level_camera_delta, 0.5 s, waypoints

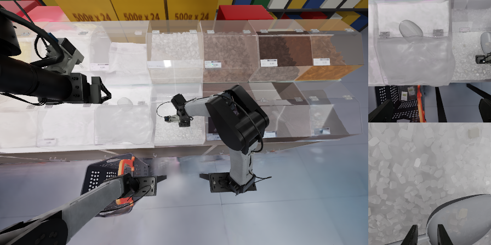R -4 615 300, -10 97 21, -6 -22 97, 24. L -281 255 213, -1 88 48, 100 0 3, 92. Camera 570, 1 90 43, 100 -1 0

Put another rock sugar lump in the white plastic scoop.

R455493424474505496506 L500500500
